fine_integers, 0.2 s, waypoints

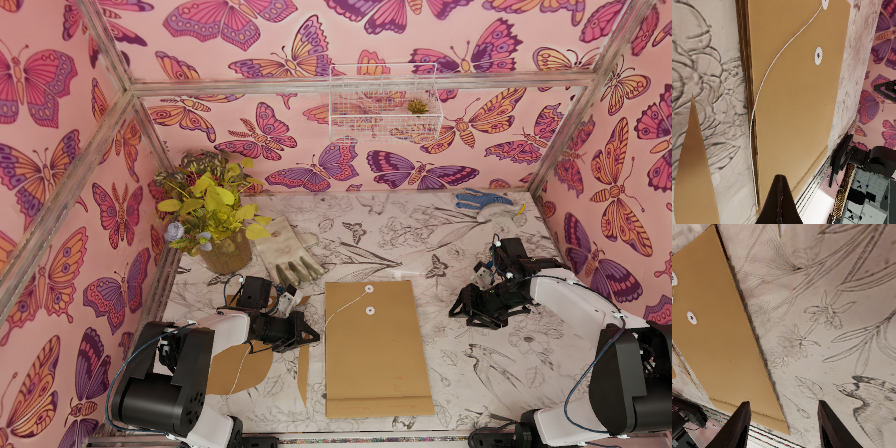R 261 -214 91, 7 44 -89, -23 -87 -45, 49. L 235 132 56, 8 -79 -61, 0 -61 79, 0. Camera -111 69 904, 63 1 -78, -1 -100 -2
26095,-21426,9107,-26575,3330,-271,4901,23461,13167,5578,22299,477,930,0

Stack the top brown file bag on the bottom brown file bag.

26070,-17398,10234,-25573,2993,-1006,4963,22991,16188,7912,23874,511,783,0
